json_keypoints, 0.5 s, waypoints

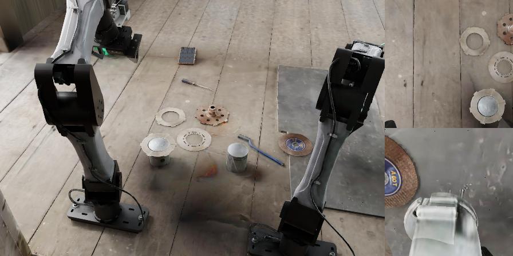R 348 -332 94, -5 1 -100, 9 -100 -1, 47. L 279 272 299, 46 0 -89, 0 -100 -1, 92. Camera -506 -101 787, 74 16 -66, 22 -98 0
{"right": {"points": [353.8, -333.1, 214.1, 344.9, -298.9, 94.7, 351.1, -365.4, 93.8]}, "left": {"points": [223.6, 271.9, 405.2, 279.3, 216.4, 298.6, 279.3, 328.4, 299.2]}}

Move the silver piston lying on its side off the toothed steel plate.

{"right": {"points": [358.8, -372.3, 176.1, 356.2, -345.2, 56.0, 358.3, -400.8, 56.3]}}
